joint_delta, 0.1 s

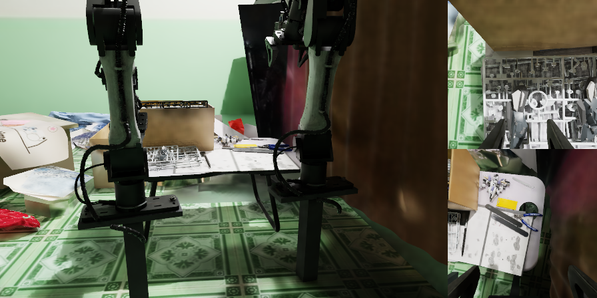R joints -14 78 98 -83 -7 -12, 281 -269 302, 49 1 -87, -1 -100 -1, 94. L joints 0 78 43 -24 6 9, 326 204 75, 52 -10 -85, -19 -98 1, 43. Camera -696 211 315, 93 -27 -26, -28 -96 -1

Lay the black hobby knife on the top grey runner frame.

L400477516459448394496
